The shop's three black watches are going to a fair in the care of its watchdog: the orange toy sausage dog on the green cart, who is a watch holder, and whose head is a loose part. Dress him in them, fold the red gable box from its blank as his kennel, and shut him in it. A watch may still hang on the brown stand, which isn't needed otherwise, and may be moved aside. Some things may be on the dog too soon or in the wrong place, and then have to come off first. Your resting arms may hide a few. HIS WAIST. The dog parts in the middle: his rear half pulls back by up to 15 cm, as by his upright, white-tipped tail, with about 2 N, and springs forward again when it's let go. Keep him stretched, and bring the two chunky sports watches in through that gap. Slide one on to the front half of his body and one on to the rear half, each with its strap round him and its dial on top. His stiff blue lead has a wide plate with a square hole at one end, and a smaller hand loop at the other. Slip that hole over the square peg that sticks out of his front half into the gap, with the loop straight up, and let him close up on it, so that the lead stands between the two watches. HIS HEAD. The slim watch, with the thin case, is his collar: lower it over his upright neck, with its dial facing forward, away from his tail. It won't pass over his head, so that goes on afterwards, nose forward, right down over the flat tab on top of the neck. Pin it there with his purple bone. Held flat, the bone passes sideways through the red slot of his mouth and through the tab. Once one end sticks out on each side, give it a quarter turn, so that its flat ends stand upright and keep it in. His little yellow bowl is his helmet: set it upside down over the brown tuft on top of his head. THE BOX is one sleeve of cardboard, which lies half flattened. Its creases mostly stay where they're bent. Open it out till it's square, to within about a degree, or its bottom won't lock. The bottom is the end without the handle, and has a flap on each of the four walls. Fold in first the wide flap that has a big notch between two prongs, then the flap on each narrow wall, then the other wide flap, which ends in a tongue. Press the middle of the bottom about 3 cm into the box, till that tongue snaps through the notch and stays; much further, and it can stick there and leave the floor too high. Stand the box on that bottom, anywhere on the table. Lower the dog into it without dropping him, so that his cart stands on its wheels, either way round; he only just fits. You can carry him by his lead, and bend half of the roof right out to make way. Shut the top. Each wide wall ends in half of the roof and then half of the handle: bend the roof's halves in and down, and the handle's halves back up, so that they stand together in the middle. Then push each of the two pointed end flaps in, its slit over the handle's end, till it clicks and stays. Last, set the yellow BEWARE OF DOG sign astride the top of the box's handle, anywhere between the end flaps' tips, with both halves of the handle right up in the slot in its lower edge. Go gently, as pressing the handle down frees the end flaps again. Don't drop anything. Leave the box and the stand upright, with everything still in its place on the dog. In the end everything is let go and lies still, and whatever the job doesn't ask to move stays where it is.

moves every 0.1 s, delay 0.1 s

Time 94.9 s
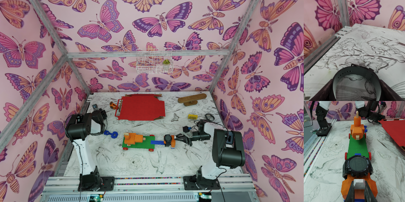C551 R532699333405531505506500600015 L385725404461536585592505540069

L500483499
L502472499499501500490
L504461498
L513448496498505502490
L522442494496509504490
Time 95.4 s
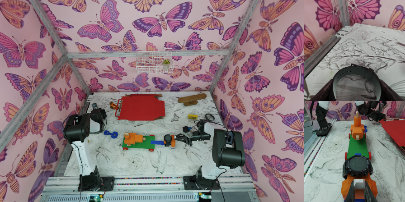C551 R532699333405531505506500600015 L386719404462539584592506539069

L541440487489516506490
L558444480482522507490
L576456474476529509490
L583466470473533510490
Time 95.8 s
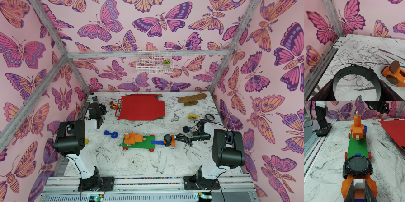C551 R532699333405531505506500600015 L399699400474545585597516521069

L585480465472535511490
L585491459470536512490
L582496451471537512490
L580494446473537512490
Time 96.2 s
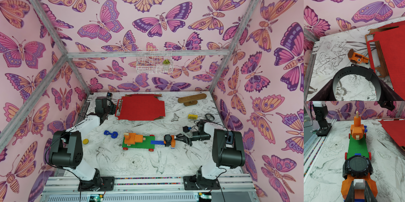C551 R532699333405531505506500600015 L427693392499565576594526479069

L573489438475537512490
L569483433477538512490
L561479426478538512490
L555478420478538512490
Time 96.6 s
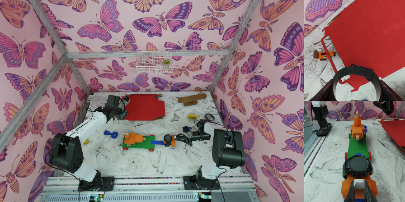C551 R532699333405531505506500600015 L451690376516582555574527438069

L549479414478539512490
L545481412478540512490
L546490416478540513490
L549498421477540514490
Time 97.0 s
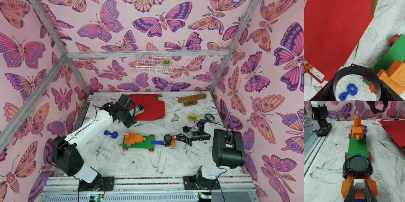C551 R532699333405531505506500600015 L470683354524592530539520410069

L554519437478537515490
L555536449479533516490
L541547464484524515490
L529548474489517514490
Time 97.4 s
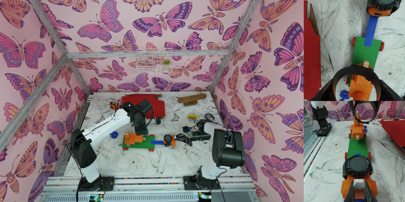C551 R532699333405531505506500600015 L491693339516599504501504400069

L512542483494509511490
L503535492498504509490
L495526497501501509490
L490523497501501510490
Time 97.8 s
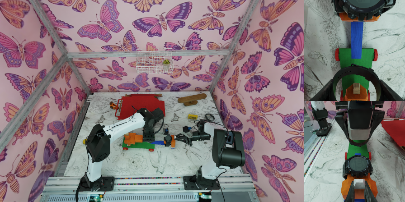C551 R532699333405531505506500600015 L495706336507600499493499400069

L490516496500500509490
L491509494499500507490
L493504493499500505490
L493502492499500504490
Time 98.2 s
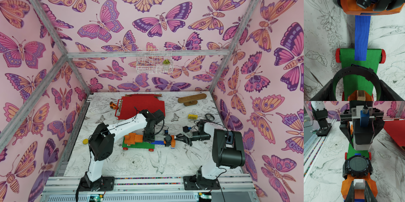C551 R532699333405531505506500600015 L494710337502600500493500400069

L494501492499500504490
L494501491499500504490
L494501491499500504490
L494501491498500503490
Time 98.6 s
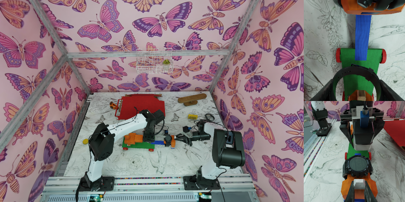C551 R532699333405531505506500600015 L494710337502600500493500400069

L494501492498500503490
L494501492498500503490
L494501492498500503490
L494501492498500503490
L494501492498500503490
L494501492498500503490
L494501493498500503490
L495500495
L497499497
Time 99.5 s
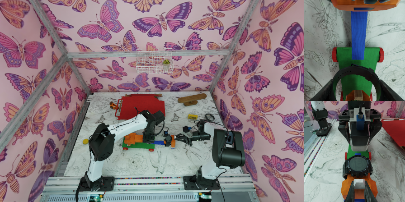C551 R532699333405531505506500600015 L493710336500600499492499400069

L498499498
L498499499
L498499499
L499499499
L499498499
L499498500
L499498500
L499498500
L496499500
L493500500
L492500500
L493497501
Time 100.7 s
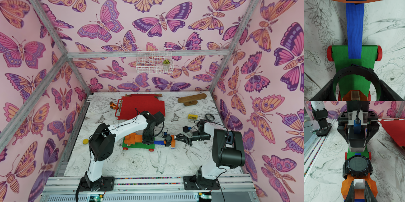C551 R532699333405531505506500600015 L490712334497600496493496400069

L494494503503500498490
L494491505503500497490
L493489506504500497490
L490489506504499498490
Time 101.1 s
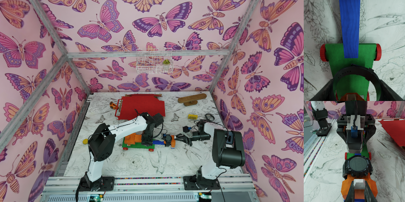C551 R532699333405531505506500600015 L489713333497600496492496400069

L488490506504499498490
L486491506503499499490
L484492506503498500490
L484493506503498500490
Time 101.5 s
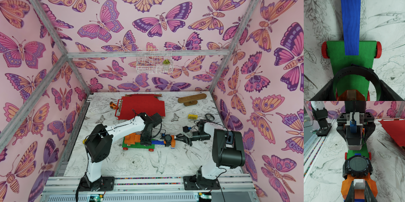C551 R532699333405531505506500600015 L488713334499600498493498400069

L484494505503498501490
L484494505503499501490
L482495505502498502490
L479495505502498503490
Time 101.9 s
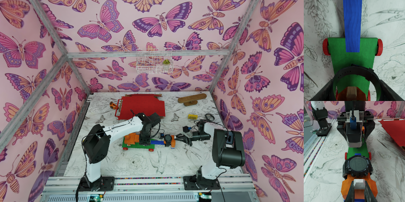C551 R532699333405531505506500600015 L487712334501600500492500400069

L476495505502497504490
L474496505502497504490
L472496505502496505490
L471496504502496506490
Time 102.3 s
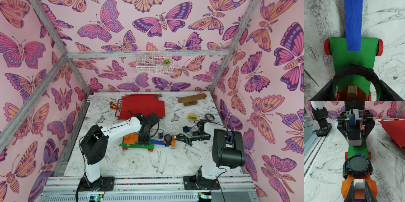C551 R532699333405531505506500600015 L485712335502600501493502400069

L473497502502496506490
L478497501502497504490
L482498501501498503490
L483499502501498502490
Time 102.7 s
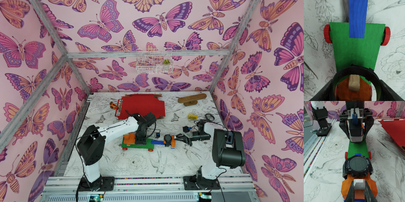C551 R532699333405531505506500600015 L479712335498600503496503400069

L485500502
L488499501
L490498500
L492498500
